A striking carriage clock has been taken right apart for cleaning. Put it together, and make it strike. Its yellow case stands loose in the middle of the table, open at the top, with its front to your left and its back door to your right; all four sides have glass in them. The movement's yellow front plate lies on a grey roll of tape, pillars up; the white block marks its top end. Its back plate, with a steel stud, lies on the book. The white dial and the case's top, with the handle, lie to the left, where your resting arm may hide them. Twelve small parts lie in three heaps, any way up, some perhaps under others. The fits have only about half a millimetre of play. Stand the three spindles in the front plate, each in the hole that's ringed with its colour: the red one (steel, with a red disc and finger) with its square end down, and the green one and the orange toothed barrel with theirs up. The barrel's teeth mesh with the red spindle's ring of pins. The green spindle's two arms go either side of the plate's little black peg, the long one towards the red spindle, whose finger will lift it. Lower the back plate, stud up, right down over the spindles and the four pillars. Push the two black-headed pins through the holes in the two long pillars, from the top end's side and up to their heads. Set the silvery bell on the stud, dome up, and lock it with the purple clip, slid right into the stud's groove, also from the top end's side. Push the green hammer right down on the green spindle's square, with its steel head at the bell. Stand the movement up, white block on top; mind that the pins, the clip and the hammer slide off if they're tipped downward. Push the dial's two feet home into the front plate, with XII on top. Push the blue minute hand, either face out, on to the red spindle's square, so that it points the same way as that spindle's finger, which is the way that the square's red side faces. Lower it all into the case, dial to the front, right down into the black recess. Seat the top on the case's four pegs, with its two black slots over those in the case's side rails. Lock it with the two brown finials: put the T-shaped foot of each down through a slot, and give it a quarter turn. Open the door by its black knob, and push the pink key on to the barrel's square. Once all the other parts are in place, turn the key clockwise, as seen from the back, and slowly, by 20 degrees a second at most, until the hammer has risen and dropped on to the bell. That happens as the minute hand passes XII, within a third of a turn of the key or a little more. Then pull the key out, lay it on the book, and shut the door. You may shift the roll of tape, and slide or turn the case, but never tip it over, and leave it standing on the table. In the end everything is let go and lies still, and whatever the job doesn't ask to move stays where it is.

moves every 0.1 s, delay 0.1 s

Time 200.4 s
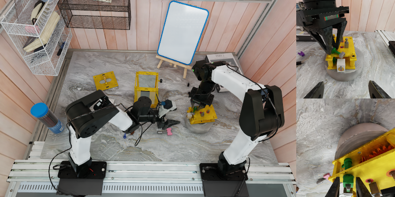C557 R563686356492599488589501454021 L538682343596522515516497401067

R491456499510488518500 L414510500484467518500
R482453492521475531500 L409520499482465521500
R473446488532465542500 L405531496479464524500
R467442485544457546500 L407537494478465525500
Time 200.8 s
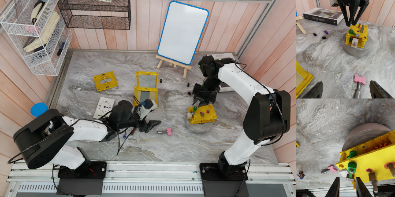C557 R562679356478597495592519465021 L513678342585536539544491411068

R463439489553454546500 L409542491477467526500
R464438488561452541500 L411545488477470527500
R466435485567452538500 L410546484477471527500
R471434480573454533500 L423545484479476524500
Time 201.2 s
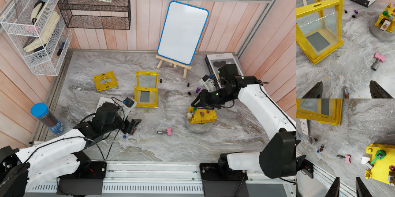C557 R556667349439578517579558518021 L489682342561556556572491431068

R475433474577456530500 L438542484481480521500
R479437467577460525500 L463534488486488515500
R482441463576463522500 L481527492490493510500
R487451468563471517500 L490517496495496505500
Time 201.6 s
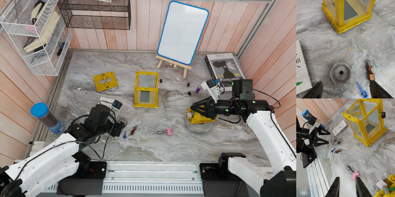C557 R550656341415543529548542577021 L473690340540572557584496446068

R491460474549477513500 L493511498497497503500
R494469483533485508500 L495505499499497501500
R495475488522490506500 L496503500
R497481491514494504500 L496502500
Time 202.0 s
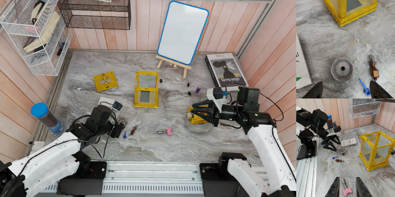C557 R548648335406523526528508596021 L472693339538575555584496447068

R498484492510495503500 L496502500
R498485493508496503500 L497502500
R498486493507497503500 L497502500
R499487494505498503500 L498501500
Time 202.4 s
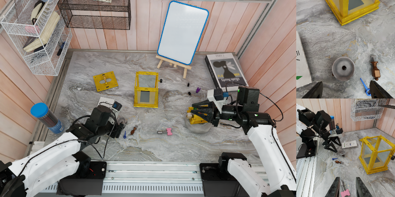C557 R547647334405520524525503597021 L471694339536575555585497448068

R499490496504498502500
R500495499
R500497501
R500498501
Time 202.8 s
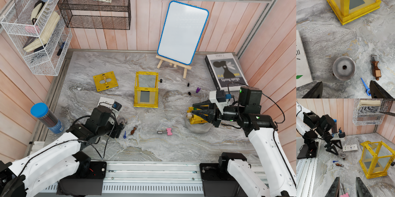C557 R547644332404517523523499597021 L471694339536575555586497448068

R500498501
hold
hold
hold
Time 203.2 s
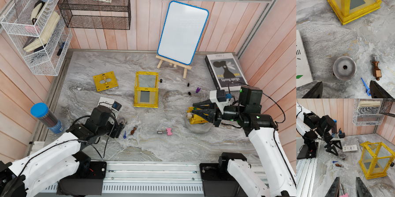C557 R547644333404517523523498597021 L471694340536575555586497449068

hold
hold
hold
hold
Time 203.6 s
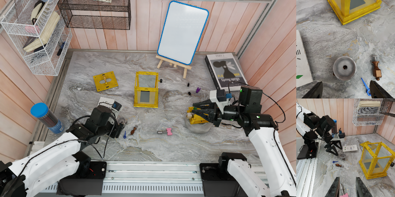C557 R547644333404517523523498597021 L471694340536575555586497449068

L501503501500500502500
L502505503501500503500
L504510507504499507500
L507515512506499509500
L509515515508499509500
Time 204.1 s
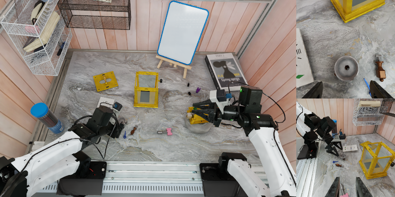C557 R547644333404517523523499597021 L471697340532577555586501449068

L508511519509498507500
L507503520509497502500
L506498520509498499500
L506496516507499498500
